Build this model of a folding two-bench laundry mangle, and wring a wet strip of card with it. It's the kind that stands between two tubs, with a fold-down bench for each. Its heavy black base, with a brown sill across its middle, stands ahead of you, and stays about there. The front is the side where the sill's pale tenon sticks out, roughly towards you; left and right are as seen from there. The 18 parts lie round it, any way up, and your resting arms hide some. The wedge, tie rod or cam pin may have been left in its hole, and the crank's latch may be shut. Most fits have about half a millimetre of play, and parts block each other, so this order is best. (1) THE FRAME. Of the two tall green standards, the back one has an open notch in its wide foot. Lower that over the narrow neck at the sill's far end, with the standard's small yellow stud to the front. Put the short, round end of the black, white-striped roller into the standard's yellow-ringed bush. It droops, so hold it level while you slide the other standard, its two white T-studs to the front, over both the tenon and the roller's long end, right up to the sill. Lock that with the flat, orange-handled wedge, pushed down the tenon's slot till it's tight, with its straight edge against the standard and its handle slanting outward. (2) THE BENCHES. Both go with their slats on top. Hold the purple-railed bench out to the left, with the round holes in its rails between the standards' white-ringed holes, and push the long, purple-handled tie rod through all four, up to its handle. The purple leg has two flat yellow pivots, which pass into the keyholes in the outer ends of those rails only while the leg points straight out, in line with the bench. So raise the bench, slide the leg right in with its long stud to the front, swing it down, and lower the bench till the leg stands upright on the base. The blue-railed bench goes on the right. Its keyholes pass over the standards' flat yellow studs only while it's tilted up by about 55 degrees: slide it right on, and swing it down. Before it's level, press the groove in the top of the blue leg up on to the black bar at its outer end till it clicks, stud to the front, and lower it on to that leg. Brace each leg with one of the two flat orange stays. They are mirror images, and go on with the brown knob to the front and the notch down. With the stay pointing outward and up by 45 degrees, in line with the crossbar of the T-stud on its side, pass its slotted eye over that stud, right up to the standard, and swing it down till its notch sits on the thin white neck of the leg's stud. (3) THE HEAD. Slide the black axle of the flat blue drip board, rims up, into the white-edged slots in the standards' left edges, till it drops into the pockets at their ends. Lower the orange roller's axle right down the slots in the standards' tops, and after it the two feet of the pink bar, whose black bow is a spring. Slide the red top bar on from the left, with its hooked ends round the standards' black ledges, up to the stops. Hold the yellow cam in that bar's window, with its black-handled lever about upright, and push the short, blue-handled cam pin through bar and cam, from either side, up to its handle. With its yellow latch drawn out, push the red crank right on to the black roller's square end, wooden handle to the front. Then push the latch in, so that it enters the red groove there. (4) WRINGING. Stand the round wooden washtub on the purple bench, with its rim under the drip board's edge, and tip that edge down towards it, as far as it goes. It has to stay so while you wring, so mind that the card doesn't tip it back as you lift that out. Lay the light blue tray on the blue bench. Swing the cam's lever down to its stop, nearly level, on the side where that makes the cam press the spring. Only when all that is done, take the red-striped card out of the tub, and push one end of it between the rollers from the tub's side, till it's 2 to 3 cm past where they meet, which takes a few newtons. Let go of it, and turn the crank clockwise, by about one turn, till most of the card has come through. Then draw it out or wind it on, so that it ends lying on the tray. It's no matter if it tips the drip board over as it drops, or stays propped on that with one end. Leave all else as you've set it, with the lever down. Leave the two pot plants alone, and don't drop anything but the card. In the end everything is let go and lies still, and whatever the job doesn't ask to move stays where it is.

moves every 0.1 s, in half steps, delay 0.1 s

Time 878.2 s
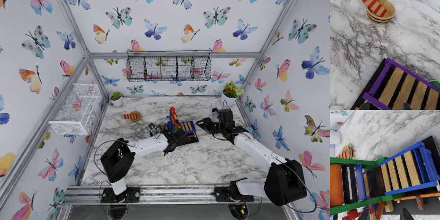C551 R550681367442559556567574493032 L483688357457558570572475565034

L432520461473468473500
L440522461473470471500
L448524463471470471500
L461528478469472471500
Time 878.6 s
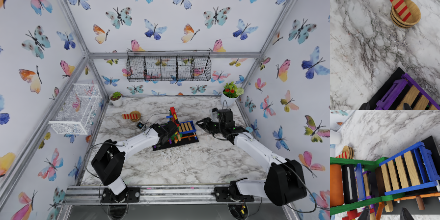C551 R550681367442559556567574493032 L473687357456568558554468578034

L474530491467472468500
L489526514470474467500
L499530530470476465500
L500542540468476464500
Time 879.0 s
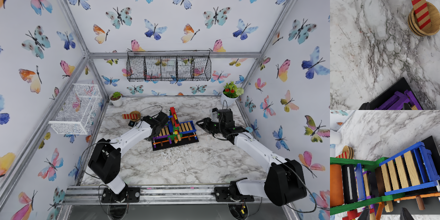C551 R550681367442559556567574493032 L466687361459579545533467589034

L498546544466478462500
L496544548470478463500
L496542548472480461500
L505538522475490469500
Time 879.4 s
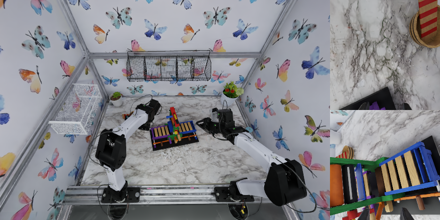C551 R550681367442559556567574493032 L461690374467589532511470595034

L503538520477490469500
L497538524478490467500
L501534526479492469500
L487538529481490469500
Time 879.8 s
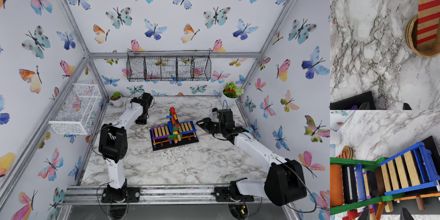C551 R550681367442559556567574493032 L457693383477594526496472596034

L485538525481490469500
L489536525483492471500
L483536527487492473500
L487536523487494473500
